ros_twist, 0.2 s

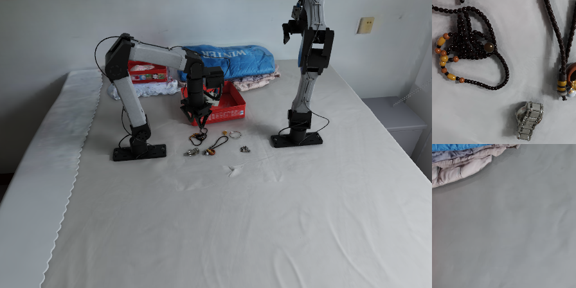R 277 -353 301, 47 2 -88, -1 -100 -2, 92. L 23 86 108, -1 0 -100, -80 -60 1, 55. Camera -1049 153 856, 78 -10 -62, -13 -99 0

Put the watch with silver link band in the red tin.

right_twist: {linear: {x: 0.000, y: 0.000, z: 0.000}, angular: {x: 0.00, y: 0.00, z: 0.00}}
right_gripper: {position: 0.092}
left_twist: {linear: {x: -0.104, y: 0.034, z: -0.009}, angular: {x: 0.00, y: -0.01, z: -0.52}}
left_gripper: {position: 0.050}
